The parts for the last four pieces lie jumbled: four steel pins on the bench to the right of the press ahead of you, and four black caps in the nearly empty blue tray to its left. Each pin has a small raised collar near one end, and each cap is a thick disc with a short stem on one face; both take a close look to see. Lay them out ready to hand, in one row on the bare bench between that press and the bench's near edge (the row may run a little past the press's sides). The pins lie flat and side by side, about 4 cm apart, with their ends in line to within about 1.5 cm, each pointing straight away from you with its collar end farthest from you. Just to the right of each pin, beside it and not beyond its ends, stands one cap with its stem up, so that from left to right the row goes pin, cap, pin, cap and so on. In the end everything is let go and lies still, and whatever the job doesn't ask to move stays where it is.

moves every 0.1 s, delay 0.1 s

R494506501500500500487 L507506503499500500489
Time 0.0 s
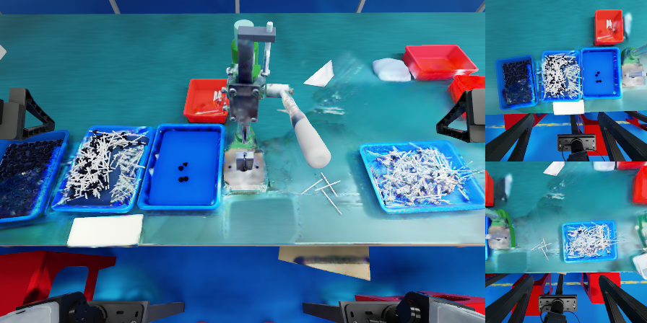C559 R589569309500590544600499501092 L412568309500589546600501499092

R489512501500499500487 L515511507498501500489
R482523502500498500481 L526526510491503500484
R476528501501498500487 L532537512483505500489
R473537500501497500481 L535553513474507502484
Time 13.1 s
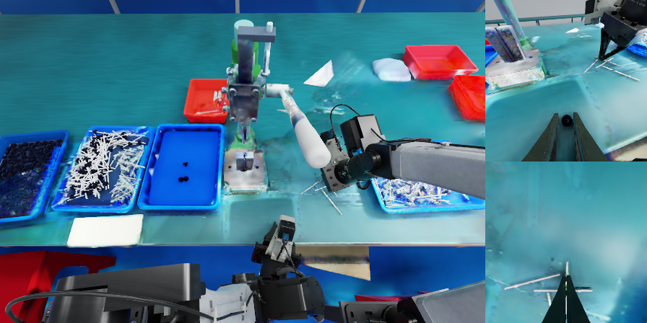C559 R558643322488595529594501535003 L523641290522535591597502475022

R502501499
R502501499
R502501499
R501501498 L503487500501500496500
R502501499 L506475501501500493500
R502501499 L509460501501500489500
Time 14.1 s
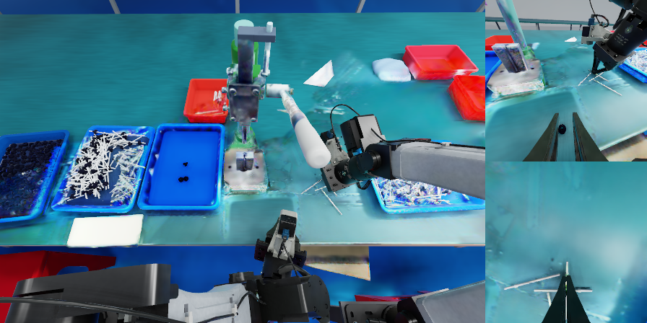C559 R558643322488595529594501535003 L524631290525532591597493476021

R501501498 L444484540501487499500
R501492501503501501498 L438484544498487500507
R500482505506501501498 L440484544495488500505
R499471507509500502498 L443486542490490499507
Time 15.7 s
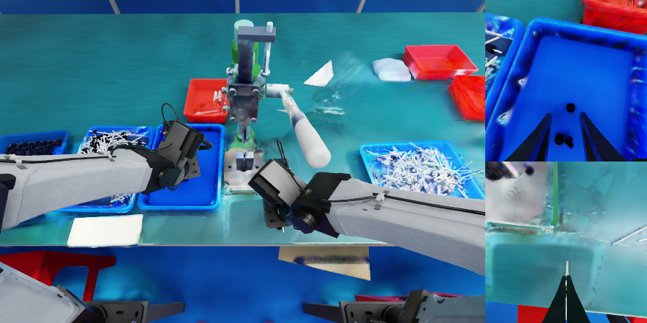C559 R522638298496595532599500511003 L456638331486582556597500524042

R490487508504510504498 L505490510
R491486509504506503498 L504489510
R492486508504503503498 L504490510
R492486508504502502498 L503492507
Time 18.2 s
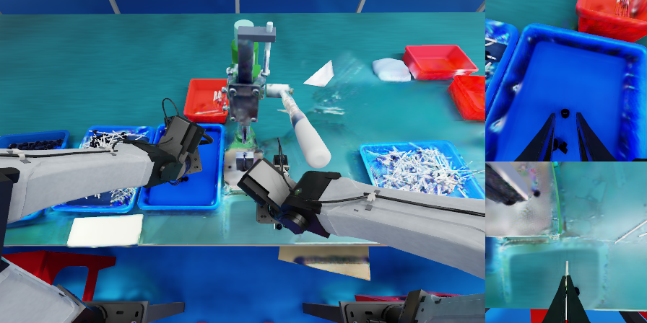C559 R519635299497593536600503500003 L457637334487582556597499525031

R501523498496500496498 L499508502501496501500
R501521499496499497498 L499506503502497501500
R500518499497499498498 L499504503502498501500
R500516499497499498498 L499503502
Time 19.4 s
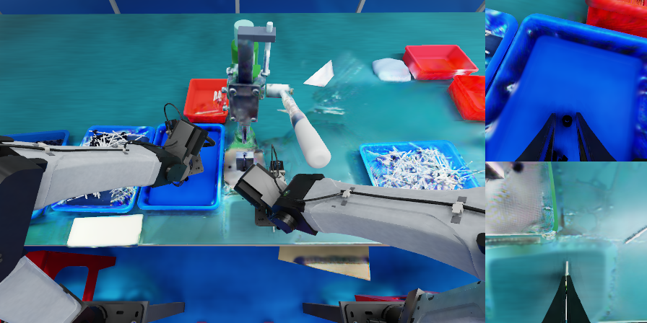C559 R519642299502594533600498500003 L457641335484581556596500529030

L501501498
L501501498
hold
hold
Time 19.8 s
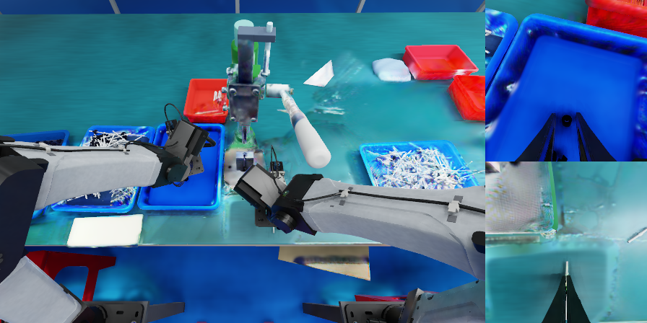C559 R519642299501595532600498500003 L457641335483581556596500529030

hold
R499500501501499500514 L500501499500500500470
R499500501501500500512 L500501499500500500470
R500500500500500500508 L500501499499500500488
L499501499499500500488
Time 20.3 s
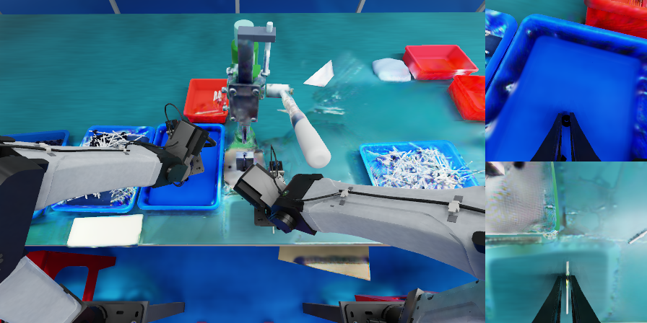C559 R518642299501595532600499501014 L457641335484581556596499529012

L499501499499500500488
hold
R498491502502500503500
R496481504504500505500
R493470505506500508500
R491460507509500511500
R496464507506491509500 L501489502503500498490
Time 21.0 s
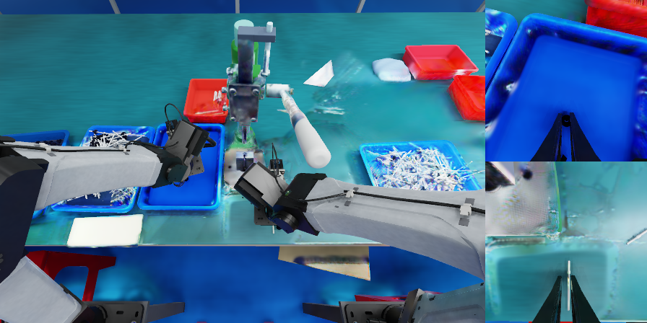C559 R518639300498594535600502501014 L457641335483581556596500529012

R502475507503481505500 L503478505506500497490
R511487507500466501500 L504465507509500495490
R518494506498455498500 L505451509512500493490
R523500502498446495506 L507452501510508494490
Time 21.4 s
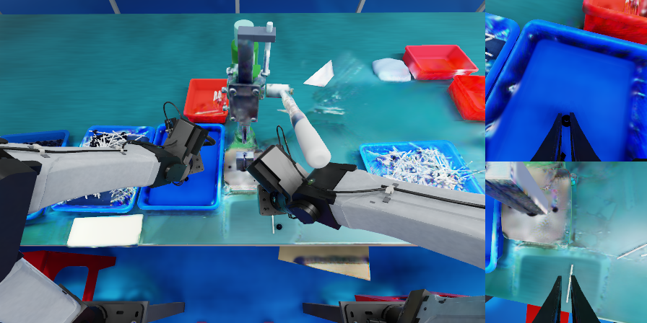C559 R518631304486592536598508518014 L457637336485580558596497529012

R521502500498441495506 L508460491507515496490
R520503497499438495507 L514474473503531499490
R519503497499437496500 L521482462502543501490
R516501501501436498505 L529488455501552502490
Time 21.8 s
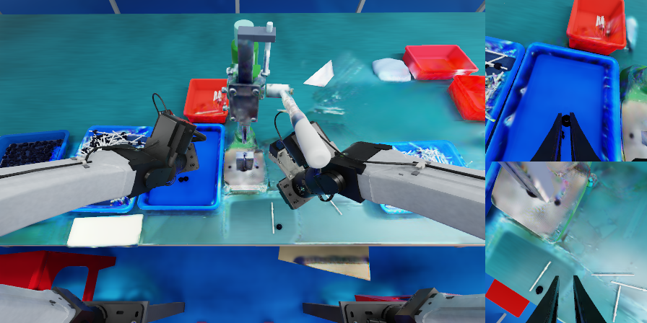C559 R528632308477595523578504563022 L459627331498577564599492513012

R514501506502436500500 L535490453502556503490
R514501507504435502505 L539494453499558504490
R514502508505435503500 L542495453497558504490
R515502508505435505500 L543496456493557507490
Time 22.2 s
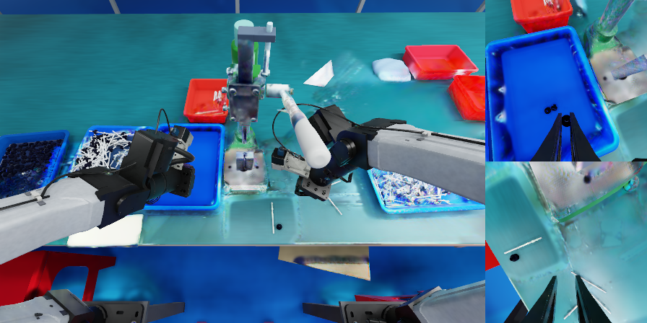C559 R536634311473596504531504595028 L466627317525580554593495465012

R515503509506435506500 L543494459491555509490
R512503508506440507500 L546487471493553511490
R509503505506445507500 L546489477493551513490
R504503502505458507500 L543493479494549517490
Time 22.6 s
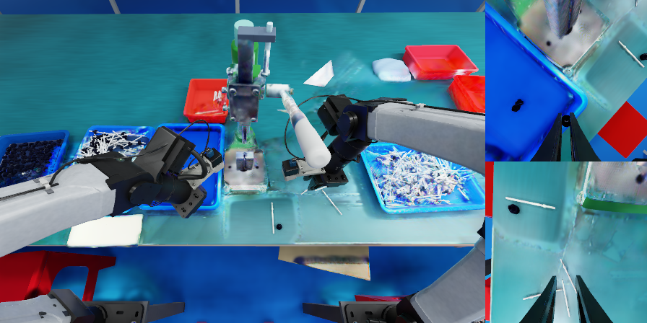C559 R543635315473596489472503596029 L476629302531593520564495423012

R502503500503469506500 L541495482496548519490
R500501498501481505500 L540496486499546521490
R498500497500489504500 L537498490502544523490
R498499496499495504500 L535500494506543525490
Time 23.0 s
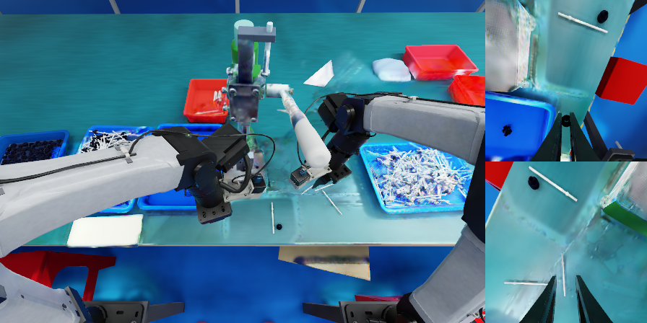C559 R544636316474595485444498583029 L488630293509599496521494402012

R498499495498498503500 L533501497509542526490
R498499495498499503500 L532502500512540527490
R498500495497500503500 L531502503514539527490
R498500496498500502500 L530502505517537526490
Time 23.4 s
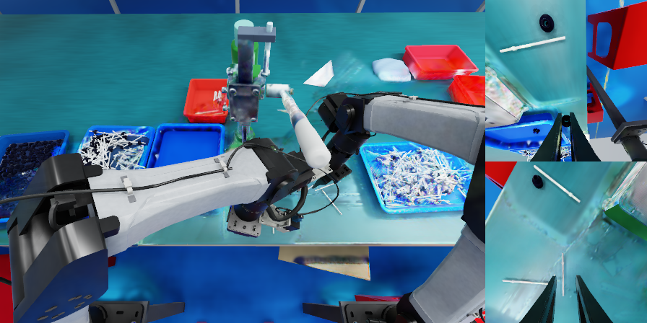C559 R544636316473595484442497581029 L498631288476597501479496402012

R499500497 L530501507520537525490
R499501498 L529500509523536524490
R500501498 L528500511525535523490
L523499513524532520490
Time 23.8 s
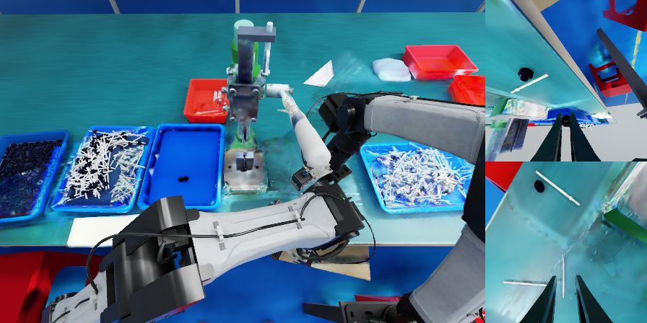C559 R544636316472594483442497581029 L507634286455584530443499417012

L520497514523528516490
L514494514518521511490
L511493512514516507490
L508494509509510504490
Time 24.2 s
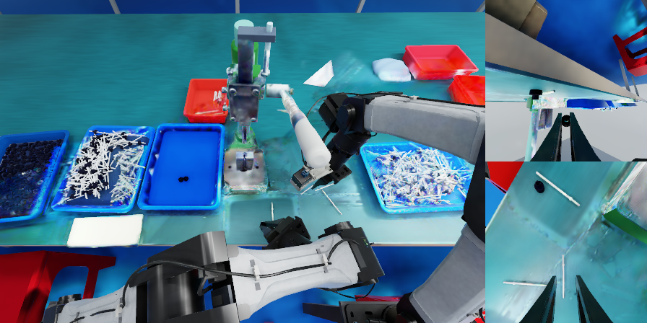C559 R543636316471594483442497581029 L512635287454568557424503436012

L504497506505506504490
L501500503502504503490
L501501501501503502490
L501501501501502502490
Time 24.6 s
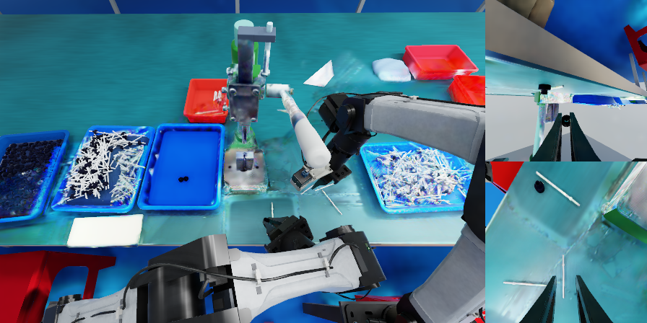C559 R543636316471594483442497581029 L514633289456564563420505440012

hold
L501502500
L501502500
hold
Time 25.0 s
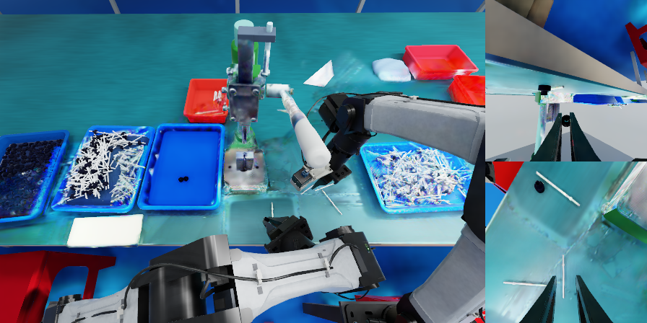C559 R543636316471594483442497581029 L514634289456563564420504441012

hold
hold
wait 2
R500505496497500499488 L499506499499500501490
R500510494495499499488 L498512499499501503490
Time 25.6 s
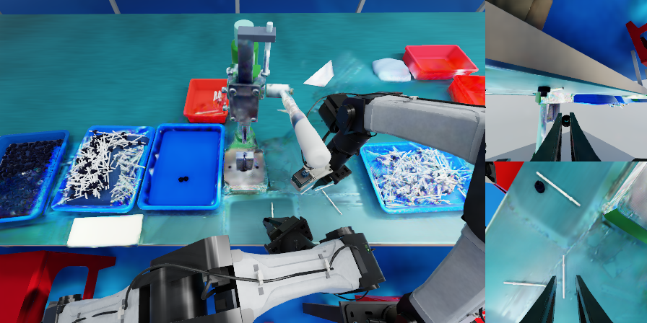C559 R544636315472594483442497581026 L514634289456562564419504441012

R500513495496499499494 L498516498498501504490
R499513498497499499500 L496517498498500504490
R499510500 L497515498499500504490
R498510502499500500500 L497512499
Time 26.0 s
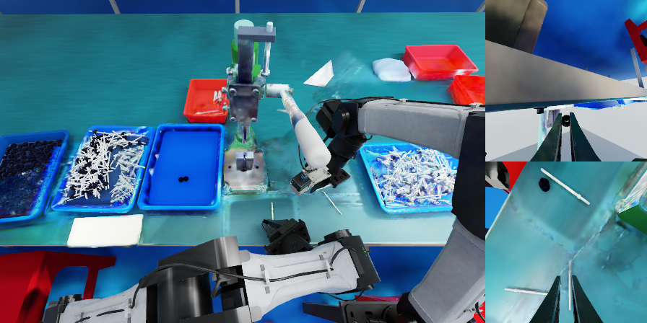C559 R544640313473593477442503581017 L513638289454562564419500442012

R498507503 L498509499
R498505504 L499505499
R497502505 L498503499
R497502505 L498503499
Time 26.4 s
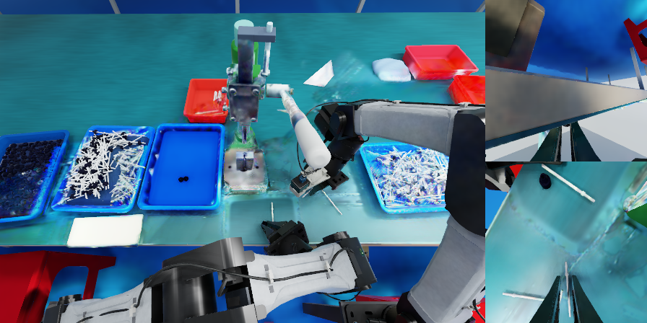C559 R544642312474593474442506581017 L513641289453561564419499442012

R497502505 L497503499
R497502505 L497502499
R497502505 L497502499
R497502505 L498502499
R497502505
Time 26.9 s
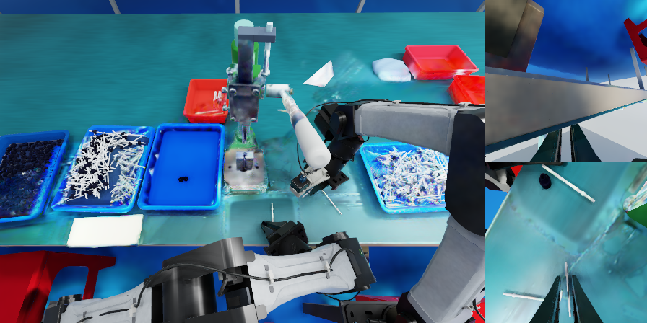C559 R544642312474593474442506581017 L513641289453561564419499442012

R497502505
R497502505
R497502505
R497502505
R497502505502499500482 L500500500499500501514
R497502505502499500482 L500500500499500501509
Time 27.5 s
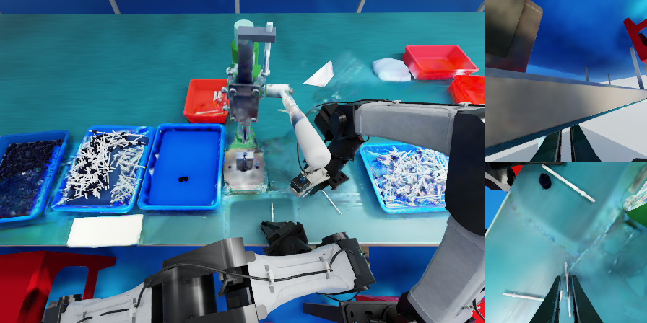C559 R544642312474593474442506581011 L513641289453561564419498442013

R498502505 L500500500500500500506
R499502505
R499502505
R499502505
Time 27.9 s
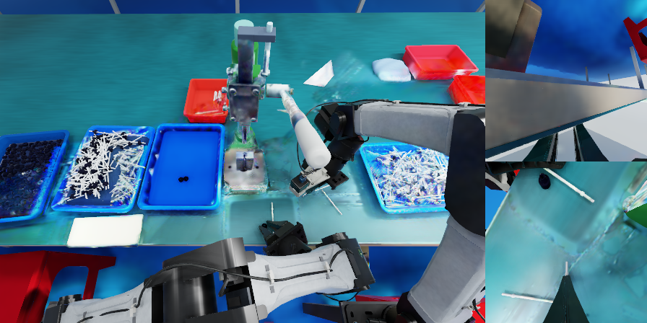C559 R544642312473593475442505581002 L512641289453561564419498442021

R499502505
R499502505 L503489500500500497500
R499502505 L506477501501500493500
R499502505 L509464501502500489500
R499502505 L512451502502499485500
R499502505 L504451501499493483500
R499502505 L494459499494488483500
R499502505 L476471498488478480500
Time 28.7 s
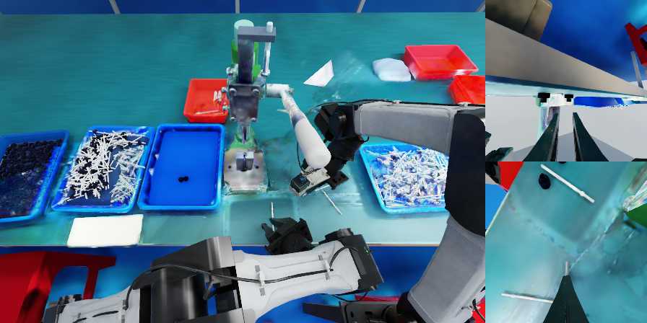C559 R544642312473593475442505581002 L514634289457565563420504441021

R499502505 L460479499483469477500
R498493508505500501499 L452482502481463472507
R497484511509500502499 L451483502481460469507
R496473514512500502499 L450485502484459467507
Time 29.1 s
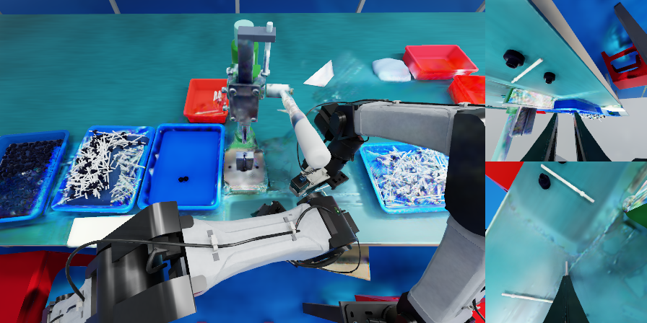C559 R544642312473593475442505581002 L501631290456581538442506419026

R495462516516500503499 L451488503486458466500
R493461510513510502499 L451489508489457466506
R490465503509520501499 L451490512492455466505
R483475491503535499499 L451491520496452468506
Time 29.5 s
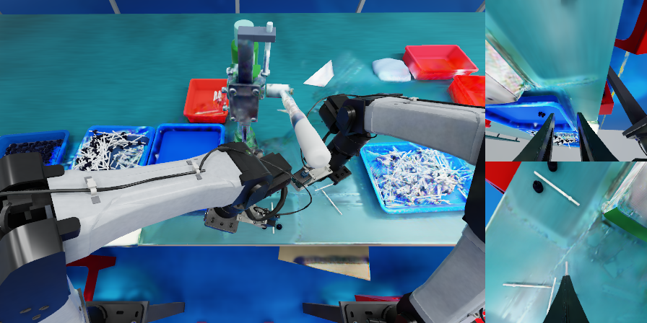C559 R543636315471594485445496584002 L482631295474596512486508401034

R476481483500546498499 L452492526499450470500
R471484479498553499499 L454496535501446478500
R471485480498557500499 L455498542500442485500
R471488483497560501499 L466503541500446490500
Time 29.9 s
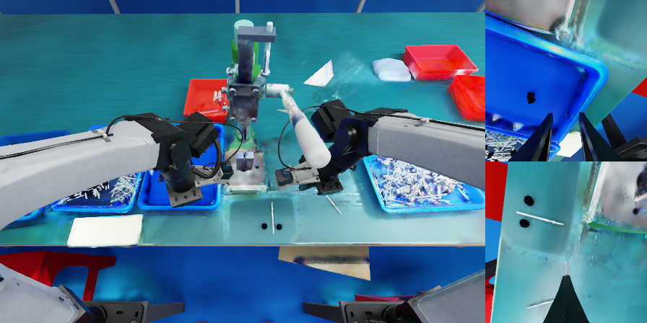C559 R536633309470595498481496598002 L463632306495600504542505409038

R472491484496561502499 L476508541500450493500
R472492487497562503499 L490507531501463495500
R473492489498563504499 L498504522503473495500
R473492493500564505499 L502497514504483495500
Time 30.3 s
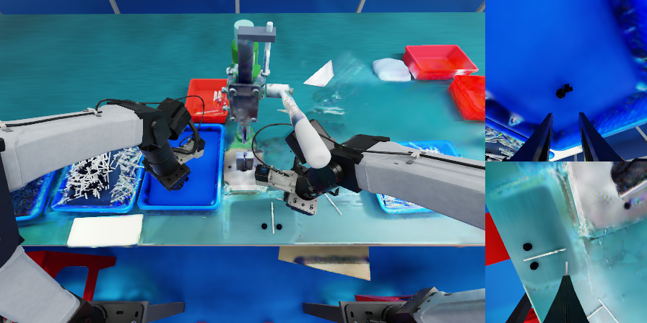C559 R525634302474596510534500594002 L454637315497600500578502437038

R473492496502565505499 L502494511503489496500
R473493500503567506499 L501493508502493497500
R473495504505567506499 L501493508503495497500
R475495510506563507499 L501492509503496497500
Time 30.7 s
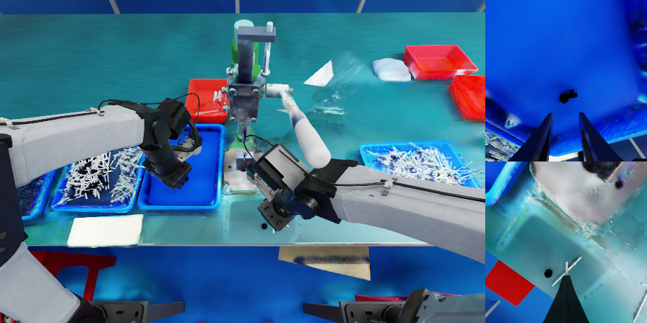C559 R516636296484597520579501561002 L454638317498600500583502445038

R476492515509558507499 L501492508503496497500
R483489515509545507499 L502492508503497497500
R487489515509534506499 L502493506502499498500
R491487513507522505499 L502494504
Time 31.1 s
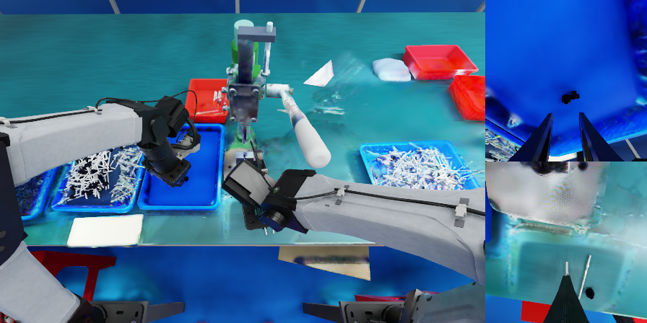C559 R511638297495596529599500515002 L454637318500600501585501447038

R491487512507513504499 L501496502
R491486510506507503499 L500498500
R491487509506503503499 L499498500
R491487508506502502499 L499498500
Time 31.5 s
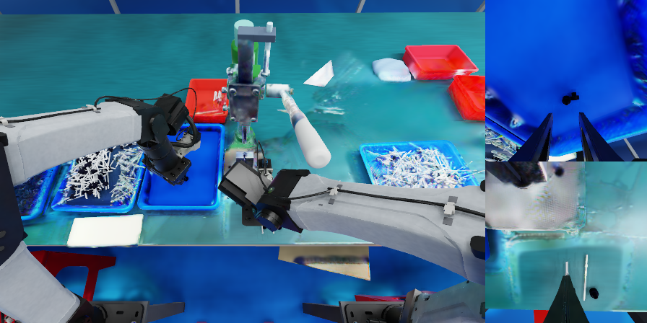C559 R511638298498595531600501501002 L454637319500600502585501447038

R491487508506501502499 L500498500
R492488507505501502499 L500498500
R495492505503501501499 L500498500
R498495503 L500498500
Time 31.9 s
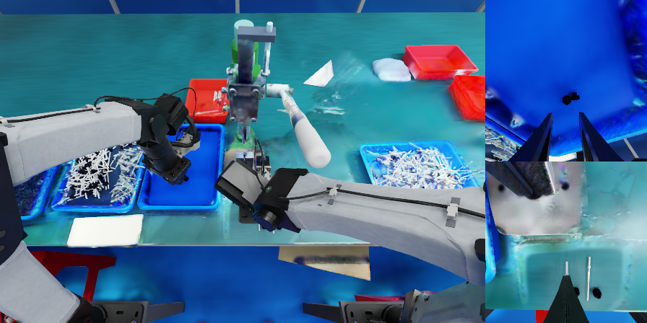C559 R509636299498594534600502500002 L454637319500600502585501448038

R499497501
hold
hold
hold
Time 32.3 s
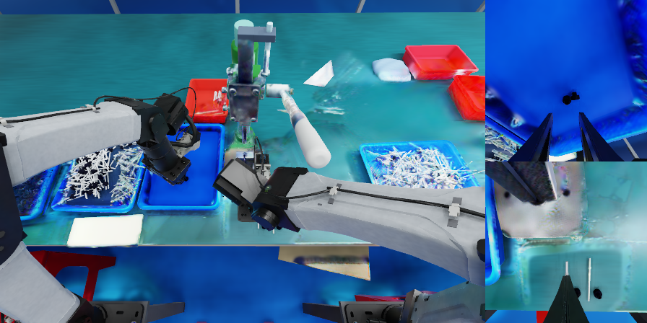C559 R509635300498593535600503500002 L454636319501600502585501448038

hold
hold
hold
R501506498499499499499 L498505496498500501485
R503512496497499497499 L497511493495500503485
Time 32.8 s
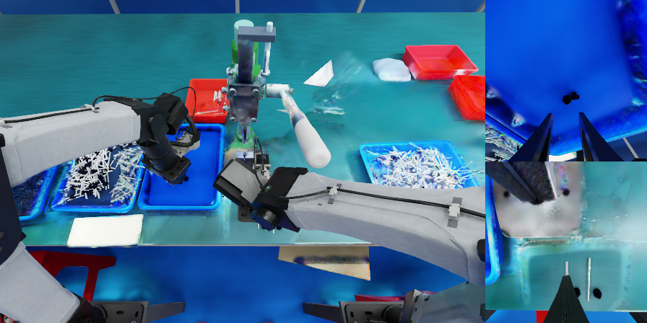C559 R509635300498594535600502500002 L454636319501600503585501448035

R503517496497499496499 L497515493495500503492
R503520496496499496499 L497519495495500503500
R502520497497499496499 L497521495494500503500
R501517498497499497499 L498524495494500503500
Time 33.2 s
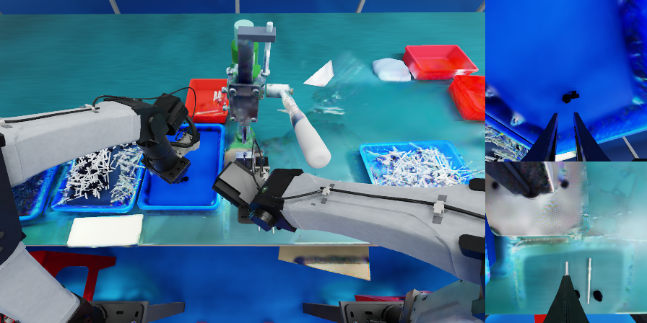C559 R509638299500594534600500500002 L454636318500600501585501448024

R500514498 L498521497495500503500
R499511499 L499518498496500502500
R499509500 L500515500496500502500
R499508500 L501515502496500502500
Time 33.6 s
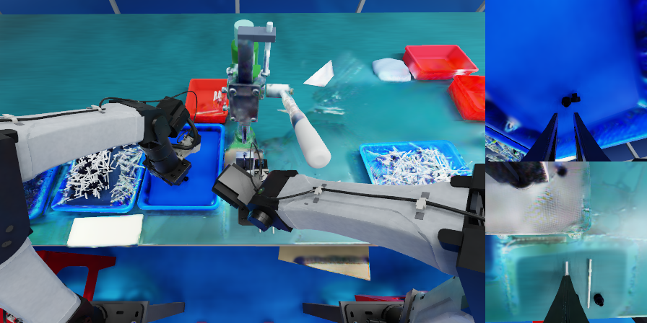C559 R510640299502595533600498500002 L454639318499600499585500448024

R499508499 L502514503497500502500
R499508499 L502513503496500502500
R499508499 L502514502496500502500
R500506499 L502514501496500502500
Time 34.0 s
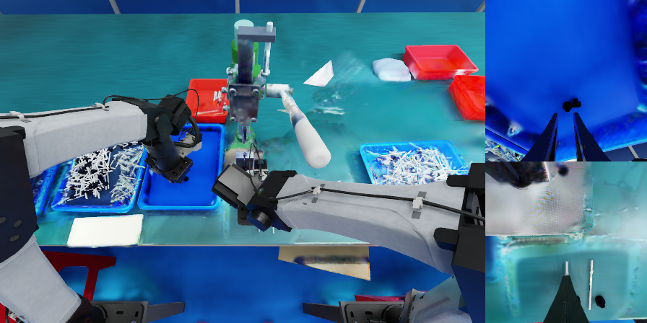C559 R510641299502595532600498500002 L455639320500600500585500448024

R500504499 L500515498496500502500
R500502499 L499514497496500502500
R501502499 L499514496496500502500
R501501499 L499514496496500502500
